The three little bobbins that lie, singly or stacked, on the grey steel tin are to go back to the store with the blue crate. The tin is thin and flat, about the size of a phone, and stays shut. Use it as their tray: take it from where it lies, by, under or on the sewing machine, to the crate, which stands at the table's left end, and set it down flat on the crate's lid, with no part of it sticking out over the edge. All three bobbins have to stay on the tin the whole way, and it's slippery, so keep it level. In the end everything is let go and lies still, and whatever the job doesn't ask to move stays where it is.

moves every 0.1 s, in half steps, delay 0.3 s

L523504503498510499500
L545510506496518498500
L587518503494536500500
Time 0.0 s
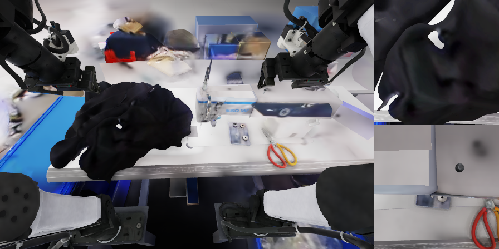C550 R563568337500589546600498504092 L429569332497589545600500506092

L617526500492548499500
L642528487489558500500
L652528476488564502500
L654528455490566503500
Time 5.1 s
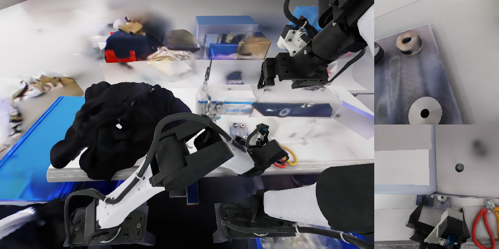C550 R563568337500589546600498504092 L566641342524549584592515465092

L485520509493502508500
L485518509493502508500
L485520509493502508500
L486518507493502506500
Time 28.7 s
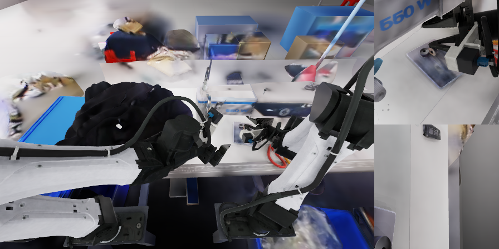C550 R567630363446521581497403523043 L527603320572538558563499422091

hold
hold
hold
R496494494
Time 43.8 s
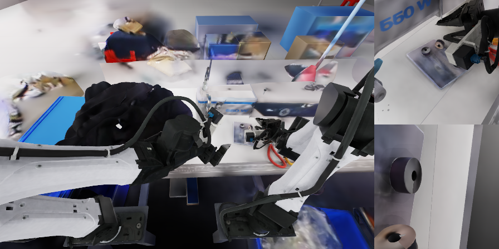C550 R579634364470534589487406531036 L527603320572538558563499422091

R489518478485496515500
R500508489493500506500
R499504491
R500502494
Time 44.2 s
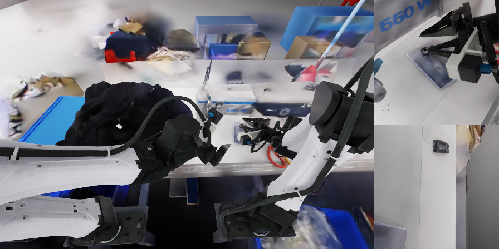C550 R563631360442525578495404527036 L527603320572538558563499422091

R500500494
R500500494
R500500494
R502498496
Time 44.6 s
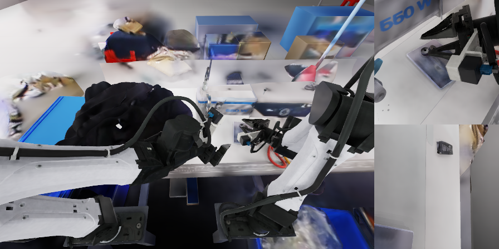C550 R562632360442526577496404529036 L527603320572538558563499422091

R502498496
hold
hold
hold
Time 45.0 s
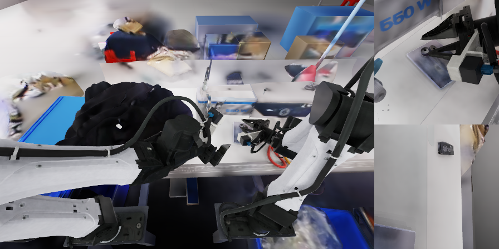C550 R562632360442526577497405530036 L527603320572538558563499422091

hold
R500500500500500500472
R500500500500500500472
R500500500500500500488
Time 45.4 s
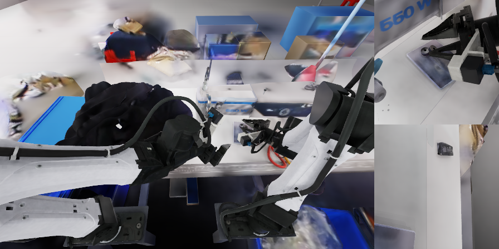C550 R562632359441525577497404529036 L527603320572538558563499422091

hold
hold
hold
R496494494
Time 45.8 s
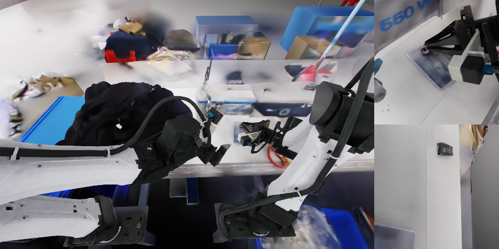C550 R562632359441525577497404529007 L527603320572538558563499422091

R494490489
R494490489
R495490491
R496494494
R496496494
R496496494
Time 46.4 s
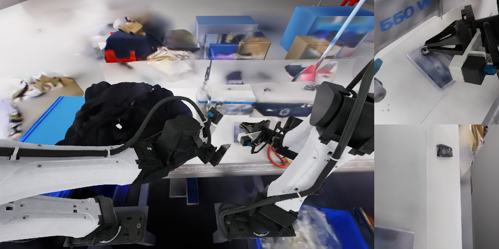C550 R562631359441526577497404530007 L527603320572538558563499422091

R498496495
R499496497
hold
hold
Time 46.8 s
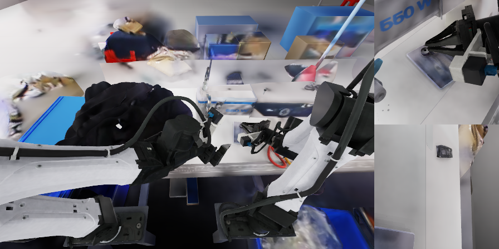C550 R562631358441526577497405530007 L527603320572538558563499422091

hold
hold
R497496490500502500500
R494492478
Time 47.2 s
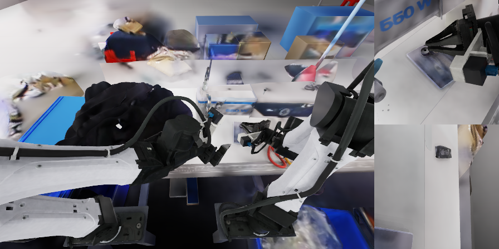C550 R562631358441525577497404529007 L527603320572538558563499422091

R490486455499506502500
R489482437498508504500
R491482427498512504500
R496482425498516504500
R526478448501524498500
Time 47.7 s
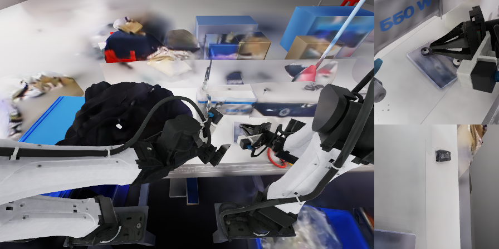C550 R560629351444526579498405530007 L527603320572538558563499422091

R554474473505530493500
R596482487501544487500
R621498485493558486500
R639502472488566487500 L517486511499494497500
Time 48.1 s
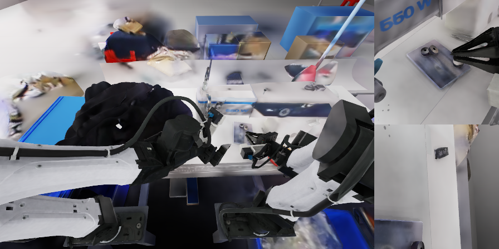C550 R564624341454524586501404528007 L527603320572538558563499422091

R647502463487570488500 L536472523500490494500
R647496448492570488540 L574466537500486494500
R648490435496570490540 L599474538500484496500
R638488420496570494540 L611506535497480501500
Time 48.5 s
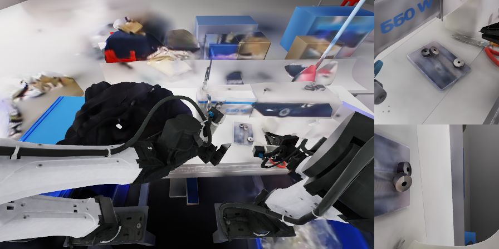C550 R584622336486528595502404529007 L529601322572536559564499423091

R628490410497568497540 L610536532498474506500
R611492403497562497534 L604564536498466510500
R597496401498558499514 L600574541500460511500
R578496409499550502500 L585578550505454509500
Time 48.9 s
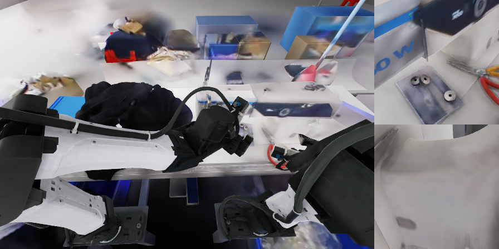C550 R608619324524529593507404528077 L548600326569537563568499427091

R564498418499544502500 L572578555510448506500
R545500438499532502500 L549580561514446503500
R532502455501524503500 L531578562516444502500
R520502473501514503500 L513568559516450502500
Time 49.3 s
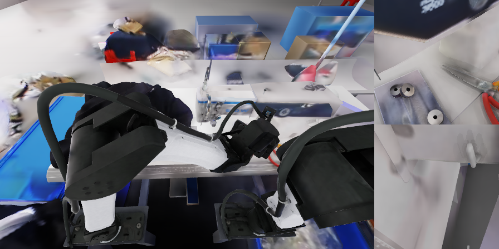C550 R622618308549529582513404525091 L567614333554539574580504440091

R512504486500510504500 L504558554514454502500
R509504495500506504500 L502546538510470502500
R508504497500506504500 L505538526506482502500
R508504497498506504500 L478544506500490511500
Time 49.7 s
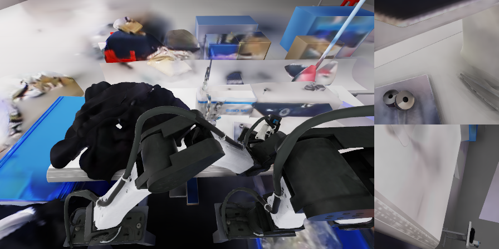C550 R625617303556528578515404524091 L573626342535534587591509460091

R508504497498506504500 L454554492497494518500
R508502497 L454550490496494516500
R505500498 L465534495497494512500
R504498500 L483508500500496504500
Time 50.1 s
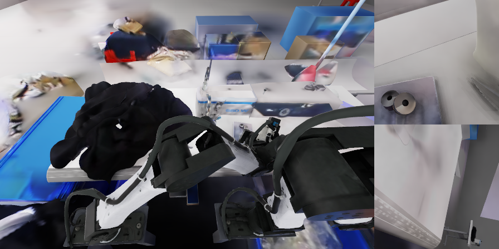C550 R625618303556529577516404524091 L573630344530533589593511465091

R504498500 L483508500
R504496500 L485508500
R502496501 L485506500
R504496502 L489502500
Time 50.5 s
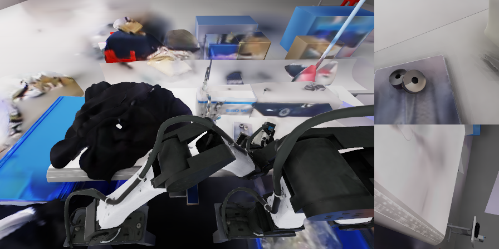C550 R626618302558530576518405524091 L570635343527536589593515465091

R504496502 L492500499
R504496500 L496498500
R503496499 L497494501
L500494500
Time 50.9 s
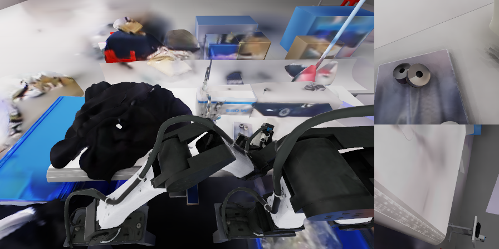C550 R626619302558530576518405524091 L569636343526537589593516466091

L503494499
L502494501
L502492501
L502494501
L502494501
L502494501
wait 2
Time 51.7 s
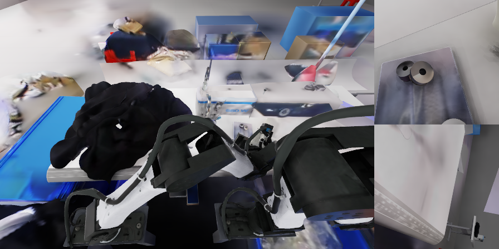C550 R626618302558530576518405524091 L568636343525537590593517467091

hold
hold
L506508496496504500500
L511516494490508498500
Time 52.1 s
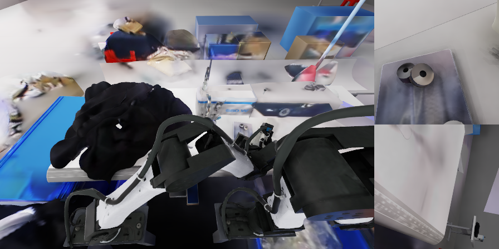C550 R626618302558530576518405524091 L568636343525536590593517467091

L514528493485514500500
L516538492482518501500
L512542496481518505500
L504548500479518509500
L495540507484512508500
L491532511490506509500
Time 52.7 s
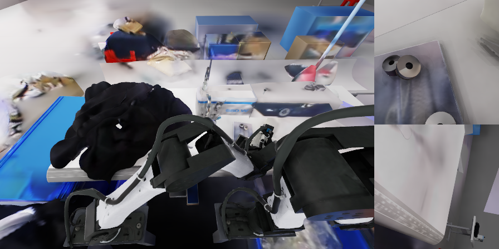C550 R626618302558530576517405524091 L570639341531542585590515460091

L493524508493504508500
L493522506495502507500
L493524506495502507500
L493524506495502507500
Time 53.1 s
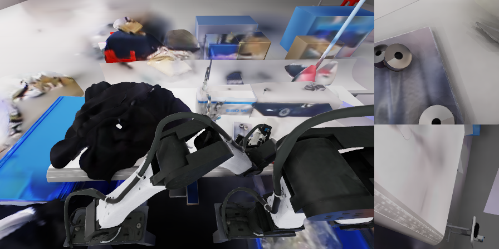C550 R626618302558530576517405524091 L570641342533547582589514457091

L493524506495502507500
L493522506495502507500
L493522506497502507500
L494520504498502506500
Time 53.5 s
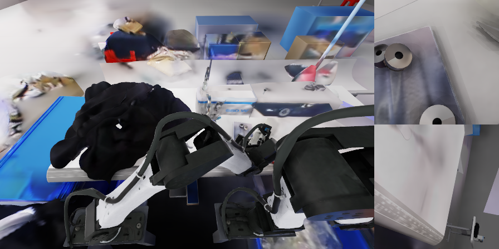C550 R626618302558530576517405524091 L570641342533547582589514456091

L495520502498502506500
L493520501498502506500
L494520500500502506500
L494520498500502506500
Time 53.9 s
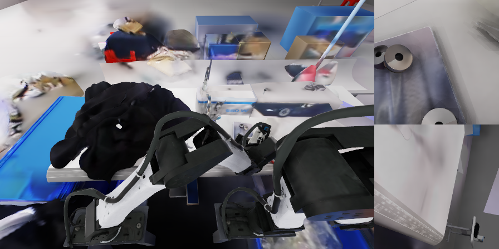C550 R626618302558530576517405524091 L570641342533548581589513456091

L494520498500500506500
L494518498
L494518498
L496516500
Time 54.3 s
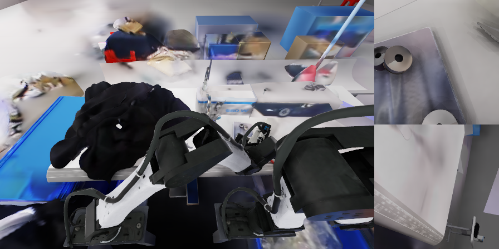C550 R626618302558530576517405524091 L570641342533548581588514455091

L494518498
L494518498
L494518498
L494516498
L494516498
L494516498
L496516498
L496516498
L496516498
L494516498
L494516498
L481508503500488500500
L468500511503476499500
L461498512505472498500
L458498513507470499500
L461498510506472496500
L461500510504474495500
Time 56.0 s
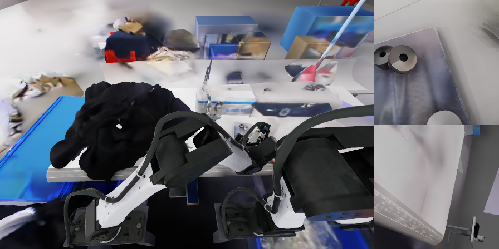C550 R626618302558530576517405524091 L568641343529548583591514460091

L465504507502474490500
L465508505497474486500
L471514501490474481500
L481522494486480477500
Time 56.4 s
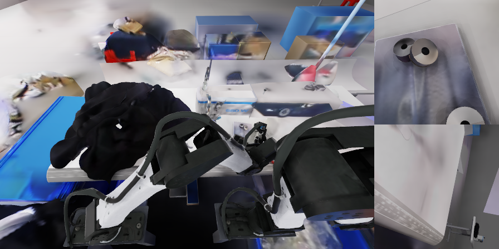C550 R626618302558530576517405524091 L566642343524548584594511467091

L487520495487486484500
L491520494489494489500
L493514497493498495500
L493512497494500498500
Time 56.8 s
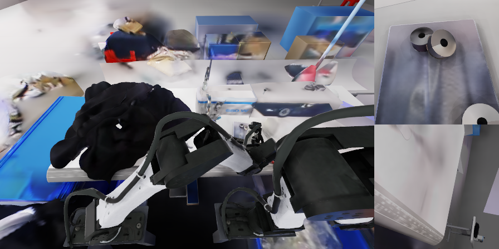C550 R626618302558530576517405524091 L564643343520549585597501476091

L493512497496498498478
L492512499496498498478
L493512497494498498483
L493512495494500498484
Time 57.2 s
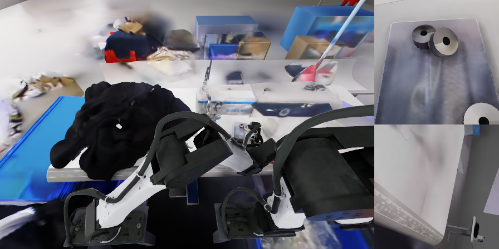C550 R626618302558530576517405524091 L564643343520549585597501476086

L495512496494500498484
L493512497
L493512497
L493512497
L493512495
L493512495
L493512497
L493512497
L493512497
L493512497
L493512497
L493512495
L493512497
L493512497
L503468499501500492490
L512424503504500484490
L512416496505506487490
L516408492505512487490
L518402473508524486490
L519392458511536485490
L513384443511550485490
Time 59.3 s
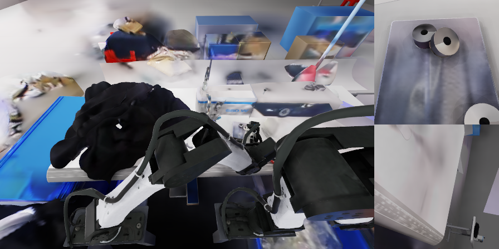C550 R626618302558530576517405524091 L562643343520551583597502475086

L510374433511560485490
L504366426511566483490
L500362426513568479490
L491364427514568477490
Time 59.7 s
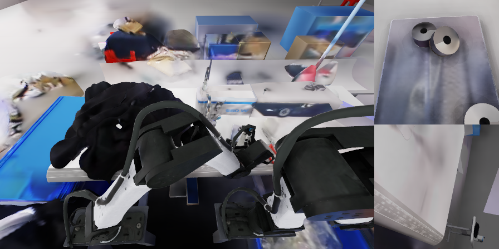C550 R626618302558530576517405524091 L556642335536554576590503456086

L481372430514570476490
L474378427516570476490
L468380424516572476490
L461380426519568475490
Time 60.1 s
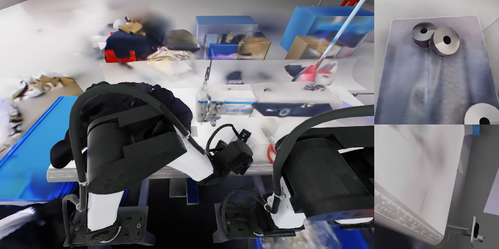C550 R626618302558530576517405524091 L548635323559554560570501429086

L457376431520564472490
L444376441520556472490
L434380449521550474490
L423382460523542475490
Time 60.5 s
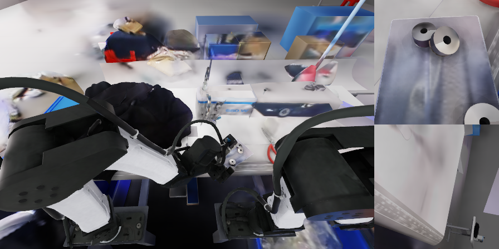C550 R626618302558530576517405524091 L534630313575554539546500411086

L420382469526536474490
L425346489538530470490
L431310504550528467490
L421322513555522471490
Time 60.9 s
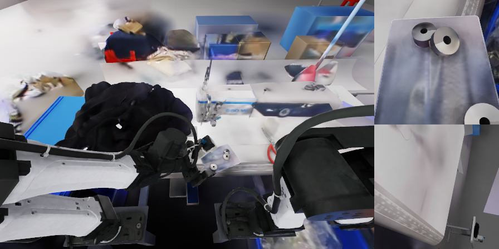C550 R626618302558530576517405524091 L515623307580554526533498405086

L412340520557518478490
L398384532546508488490
L392412547536500495490
L387416564538488498490
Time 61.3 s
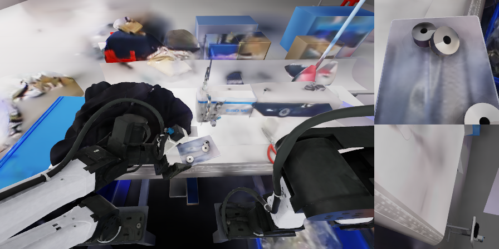C550 R626618302558530576517405524091 L495610310582549530534502406086

L382418577538480502490
L380416583537470504490
L376420588533466509490
L375424583527462507490
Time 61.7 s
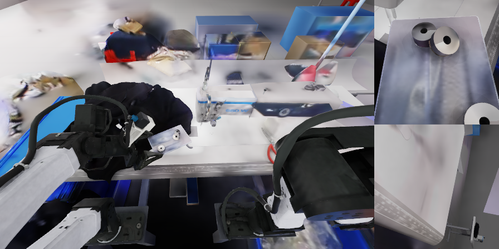C550 R626618302558530576517405524091 L475609317576552539548496412086

L372428580523460507490
L369430572523460507490
L364428570524460510490
L359430559521460511490
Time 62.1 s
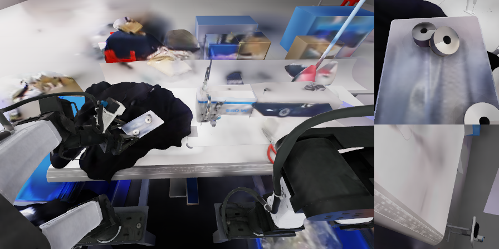C550 R626618302558530576517405524091 L449606330561553559571496430086

L353430552521460513490
L347432541519462512490
L344434533518462514490
L341436524517464516490
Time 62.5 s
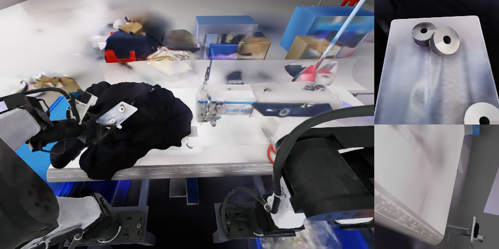C550 R626618302558530576517405524091 L425605338543552573587498450086

L342436517517466518490
L339438512517468518490
L338438511516470519490
L338438510515476521490
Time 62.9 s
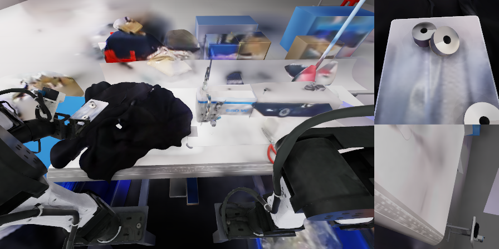C550 R626618302558530576517405524091 L398606340525553581596497472086

L336438511517480522490
L337440509516484524490
L339440508514486523490
L350442508514490523490
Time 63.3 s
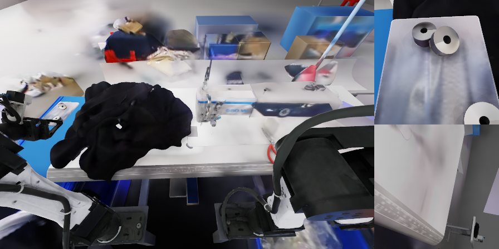C550 R626618302558530576517405524091 L371608339511552584599498489086

L359444507512492522490
L380458509512496522490
L396468512512498522490
L428502512510500517490
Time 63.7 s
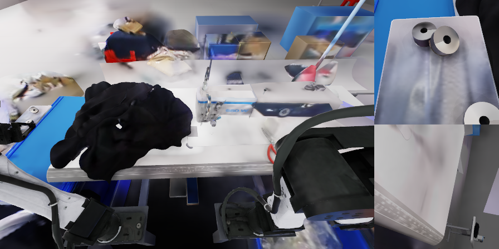C550 R626618302558530576517405524091 L346612337501553585600498500086

L450530512508500512490
L473552513507502509490
L487564512508504507490
L494562510508504507490
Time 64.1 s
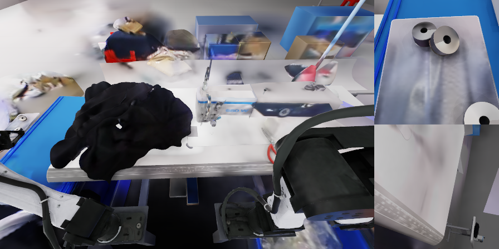C550 R626618302558530576517405524091 L334622335499553585600497503086

L488558513509504510490
L484536517509504515490
L481520520511504515490
L481500520511504515490
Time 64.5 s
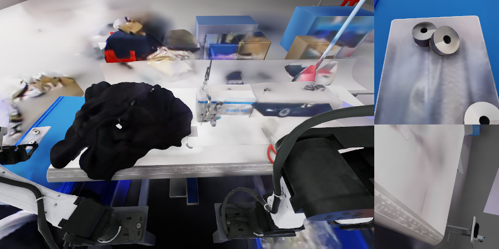C550 R626618302558530576517405524091 L333646334500554584600493505086

L481490520509504515490
L482496517505502513490
L482508517502502512490
L486514514501500509490
